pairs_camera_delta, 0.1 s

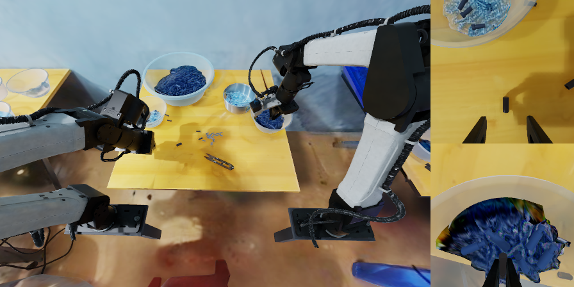R 213 -100 658, -10 54 84, -32 -82 48, 8. L -224 6 591, 6 15 99, 100 7 -7, 42. Camera 551, -1 -52 -85

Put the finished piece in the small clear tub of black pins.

R: position x=+3 y=+2 z=-6 rotation rx=-1.4 ry=-0.5 rz=+0.5 grip=-8 | L: position x=-2 y=-1 z=+2 rotation rx=+0.7 ry=-1.0 rz=-0.4 grip=-1
